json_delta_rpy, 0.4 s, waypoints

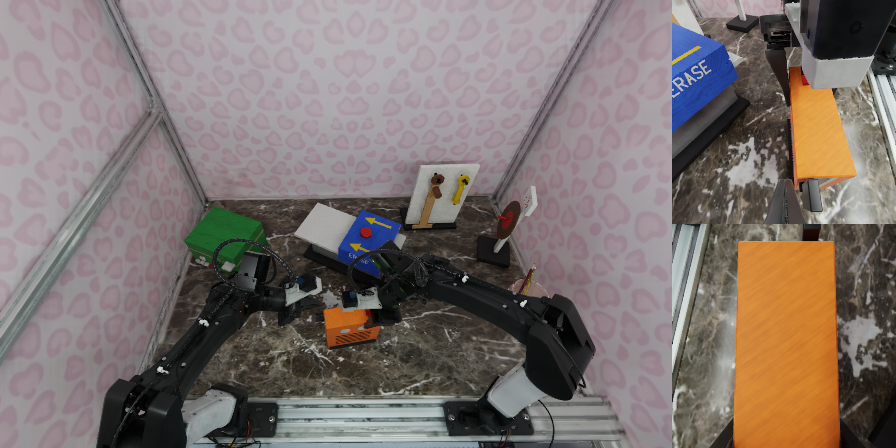R 212 -16 123, -8 50 -87, 99 17 1, 50. L 224 110 167, 14 -84 -52, -99 -13 -5, 0. Camera -111 64 887, 64 -1 -77, -1 -100 0

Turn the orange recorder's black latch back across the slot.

{"right": {"grip": 0.09}, "left": {"position": {"x": 0.2, "y": 5.1, "z": -13.0}, "rotation": {"roll": 2.8, "pitch": 2.9, "yaw": 2.2}}}
